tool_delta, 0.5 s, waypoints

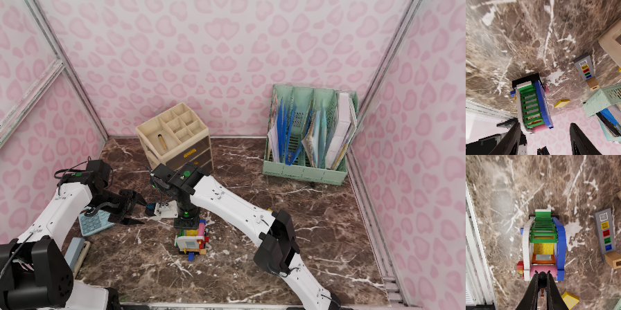R -143 731 334, -13 99 1, 3 0 100, 12. L -297 758 378, 54 84 10, 22 -25 94, 53. Camera 912, -1 77 63, 100 1 0

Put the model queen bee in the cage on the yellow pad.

R504500519499500501498 L501501500500501499501
